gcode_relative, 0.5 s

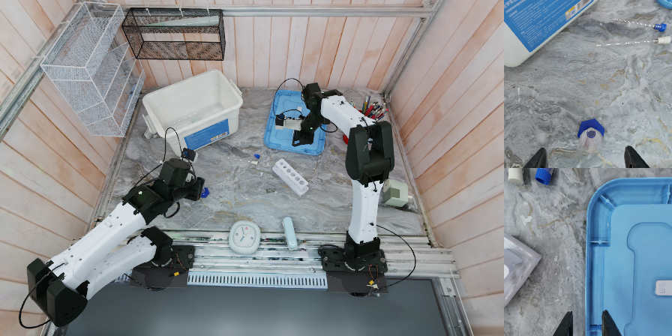R 413 -137 77, 6 33 -94, 98 -19 0, 22. L 215 210 128, 68 -17 -72, -25 -97 -1, 58. Camera -193 0 880, 52 3 -86, 2 -100 -1

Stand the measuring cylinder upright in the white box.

T1 G91 G1 X-1.4 Y0.2 Z-0.7 A-0.1 B0.3 C0.0 S22.0
T2 G91 G1 X8.9 Y-2.8 Z-8.3 A0.0 B0.2 C-0.2 S52.1
